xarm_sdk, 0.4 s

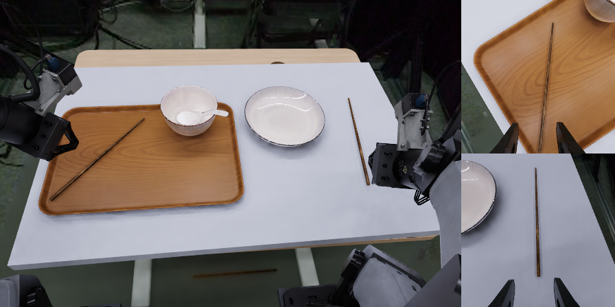R 220 -339 86, 65 -11 -75, -16 -99 0, 41. L 293 225 99, 41 -25 -88, -54 -84 -1, 41. Camera -84 -6 550, 59 -10 -80, -10 -99 5
right.set_servo_cartesian([220.4, -338.9, 86.4, 179.6, -41.6, -9.2])
right.set_gripper_position(378)
left.set_servo_cartesian([292.9, 225.1, 98.9, -179.6, -28.6, -32.6])
left.set_gripper_position(378)

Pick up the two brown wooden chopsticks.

right.set_servo_cartesian([218.8, -341.2, 74.7, 179.7, -44.3, -8.1])
right.set_gripper_position(370)
left.set_servo_cartesian([295.5, 213.0, 84.4, -180.0, -29.8, -37.4])
left.set_gripper_position(372)
